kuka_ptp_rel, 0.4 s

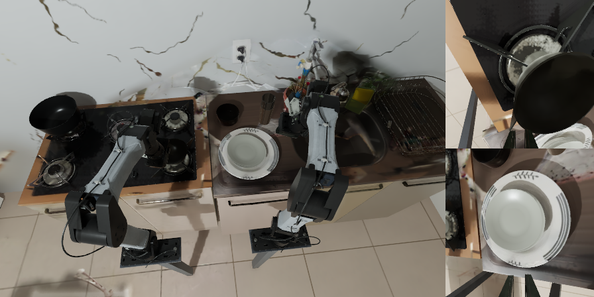R joints -20 87 85 -73 -26 -7, 317 -265 223, 37 34 -86, -7 -92 -39, 12. L joints -13 84 69 -61 1 -88, 297 159 147, 24 -8 -97, 94 -25 25, 9. Camera -150 -34 902, 53 -3 -85, -10 -99 -3

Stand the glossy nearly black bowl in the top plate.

R: GRIP(11.2)
L: PTP_REL {A1 -0.77, A2 2.83, A3 -6.33, A4 7.78, A5 -1.65, A6 -0.73}
L: GRIP(33.6)
